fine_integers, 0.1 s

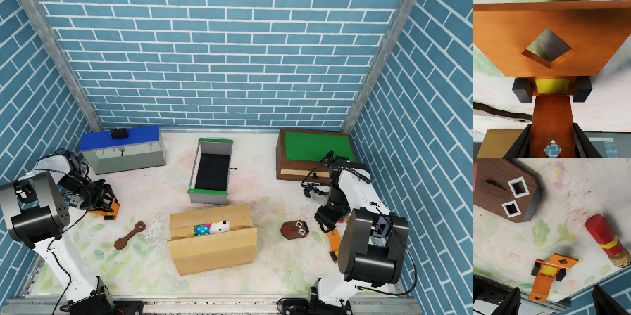R 240 -378 96, -13 -11 -98, 64 -77 0, 69. L 329 372 49, -1 -45 -89, 100 0 -2, 39. Camera -132 -48 875, 64 -2 -77, -1 -100 2
24000,-37764,9587,28910,10386,-2524,6875,32934,37157,4895,19571,19741,-4841,3888

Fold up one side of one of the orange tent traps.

23026,-39297,10187,29603,7857,-3011,6776,33234,37337,4805,19702,19705,-4695,0
